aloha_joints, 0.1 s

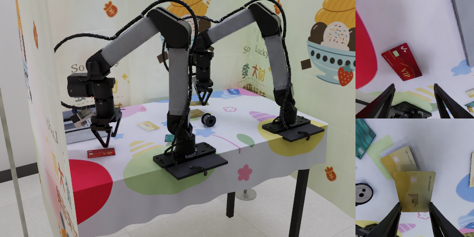R joints 36 107 77 -61 0 -28, 272 -35 56, -1 -1 -100, 90 -44 -1, 52. L joints 50 90 55 -58 1 1, 158 415 44, -3 -5 -100, 76 -65 1, 75. Camera -823 785 523, 78 -50 -37, -54 -84 0
[0.871, 1.572, 0.959, -1.009, 0.009, 0.013, 0.80, 0.626, 1.866, 1.346, -1.070, -0.001, -0.493, 0.56]

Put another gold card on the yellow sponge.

[0.900, 1.594, 0.993, -0.987, -0.002, -0.142, 0.81, 0.655, 1.871, 1.384, -1.092, 0.004, -0.639, 0.51]
